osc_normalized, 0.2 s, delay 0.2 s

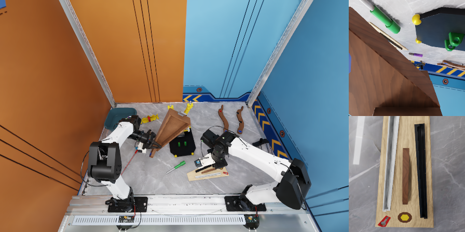R 171 -154 110, 0 0 -100, 96 26 0, 25. L 274 143 145, -11 -83 -55, 98 0 -19, 33. Camera -129 51 876, 64 1 -76, 0 -100 -1

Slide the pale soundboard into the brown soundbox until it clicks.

[0.000, 0.000, 0.000, 0.002, 0.003, 0.000, 0.49, 0.000, 0.000, 0.000, -0.002, 0.006, -0.005, 1.00]
